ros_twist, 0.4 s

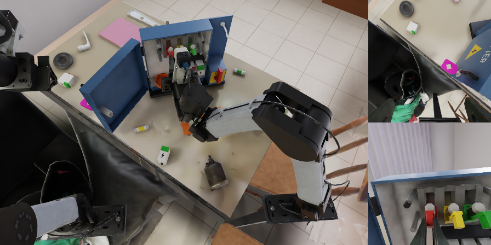R 414 47 204, 97 18 16, 20 -98 -8, 9. L 266 359 304, 46 2 -89, 2 -100 -1, 92. Camera -60 53 693, 46 -5 -88, -6 -100 2

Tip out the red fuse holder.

right_twist: {linear: {x: 0.000, y: 0.000, z: -0.002}, angular: {x: 0.02, y: -0.06, z: 0.00}}
right_gripper: {position: 0.024}
left_twist: {linear: {x: 0.000, y: 0.000, z: 0.000}, angular: {x: 0.00, y: 0.00, z: 0.00}}
left_gripper: {position: 0.092}
